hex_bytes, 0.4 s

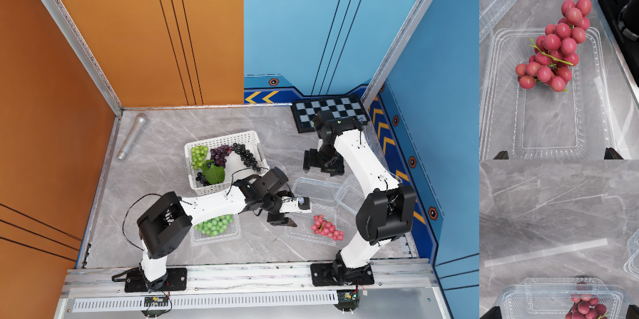R 261 817 422, 1 100 -1, 98 -1 -18, 82. L 170 862 284, 72 67 -15, -21 0 -98, 62. Camera 976, -1 86 50, 100 1 0

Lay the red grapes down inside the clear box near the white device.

8008008008008008002A19807F49D076A7048B046E
